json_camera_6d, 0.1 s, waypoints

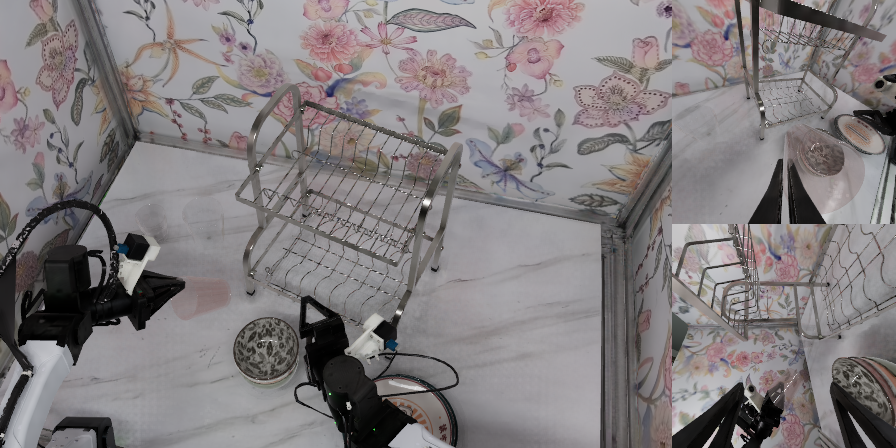R -41 155 1093, -36 -66 66, 7 68 73, 88. L -268 103 1143, 80 -18 57, 57 51 -64, 5. Camera 1204, 0 -59 -80
{"right": {"position": [-0.041, 0.155, 1.093], "rotation": [0.929, -0.308, 0.206, 0.066, 0.684, 0.726], "gripper": 0.088}, "left": {"position": [-0.268, 0.103, 1.143], "rotation": [0.177, -0.840, -0.513, 0.575, 0.512, -0.639], "gripper": 0.005}}

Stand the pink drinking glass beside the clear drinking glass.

{"right": {"position": [-0.025, 0.173, 1.099], "rotation": [0.901, -0.431, 0.054, 0.268, 0.651, 0.710], "gripper": 0.089}, "left": {"position": [-0.313, 0.090, 1.157], "rotation": [0.255, -0.891, -0.376, 0.642, 0.447, -0.623], "gripper": 0.000}}
